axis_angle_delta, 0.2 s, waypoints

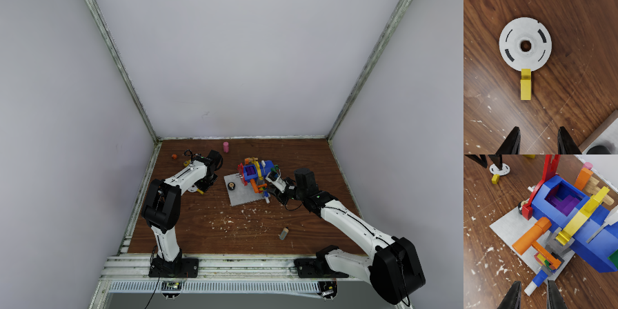R 288 -114 162, 50 62 -60, 82 -55 11, 26. L 354 201 79, 19 18 -96, 80 -60 5, 38. Camera -130 49 910, 64 2 -77, 0 -100 -2

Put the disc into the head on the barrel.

right position: 0.0 0.0 0.0; rotation: 0.36 0.56 0.75 0.4; gripper: 2.6
left position: -1.1 1.2 -1.0; rotation: 0.57 0.80 0.17 2.7; gripper: 3.8
